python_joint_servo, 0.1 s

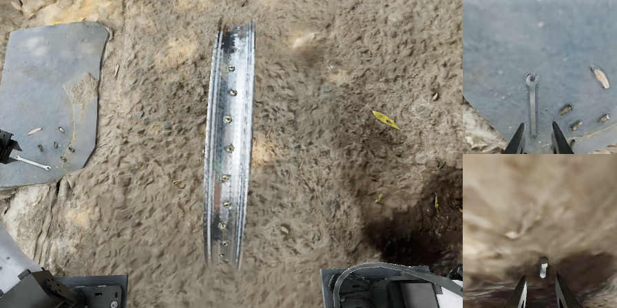R joints -87 123 36 -8 2 58, 10 -528 15, -3 7 -100, -58 81 8, 29. L joints 41 175 133 -46 8 -30, 404 631 -62, 11 -7 -99, 94 -32 13, 25. Camera 60 -1 870, 33 -2 -94, -3 -100 1
right.servo_j([-1.512, 2.139, 0.622, -0.136, 0.038, 1.016])
right.gripper.move(0.029)
left.servo_j([0.710, 3.055, 2.321, -0.801, 0.133, -0.531])
left.gripper.move(0.025)

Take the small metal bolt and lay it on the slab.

right.servo_j([-1.536, 2.131, 0.614, -0.130, 0.043, 0.994])
right.gripper.move(0.030)
left.gripper.move(0.026)
